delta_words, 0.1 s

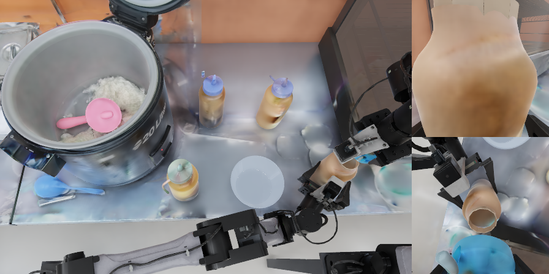R 376 592 228, 0 100 -1, -37 1 93, 56. L 378 775 219, 62 -8 78, 78 -2 -62, 92. Camera 885, 2 92 40, 100 -2 0

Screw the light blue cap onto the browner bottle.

R right 0 tipaway 0 close 40 L left 3 down 5 away 6 ccw 1 tipleft 2 open 1
